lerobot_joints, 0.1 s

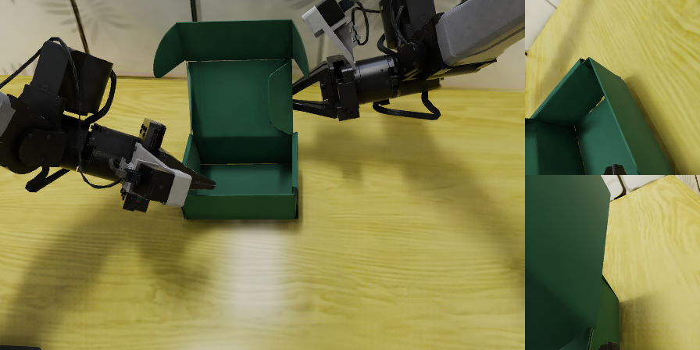R joints 17 119 67 1 -72 -25, 359 -28 104, -9 97 -23, 91 -2 -42, 0. L joints -25 90 27 19 51 88, 230 69 72, 9 -88 -46, -67 29 -69, 0. Camera -148 -21 514, 67 3 -75, 5 -100 0
{"right_j1.pos": 17.2, "right_j2.pos": 119.4, "right_j3.pos": 67.2, "right_j4.pos": 1.2, "right_j5.pos": -71.6, "right_j6.pos": -25.1, "right_grip.pos": 0, "left_j1.pos": -24.6, "left_j2.pos": 90.0, "left_j3.pos": 26.7, "left_j4.pos": 18.9, "left_j5.pos": 50.7, "left_j6.pos": 88.1, "left_grip.pos": 0}

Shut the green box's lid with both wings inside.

{"right_j1.pos": 17.7, "right_j2.pos": 117.4, "right_j3.pos": 68.9, "right_j4.pos": -7.2, "right_j5.pos": -71.7, "right_j6.pos": -36.9, "right_grip.pos": 0, "left_j1.pos": -24.6, "left_j2.pos": 90.1, "left_j3.pos": 26.7, "left_j4.pos": 18.2, "left_j5.pos": 49.9, "left_j6.pos": 87.9, "left_grip.pos": 0}
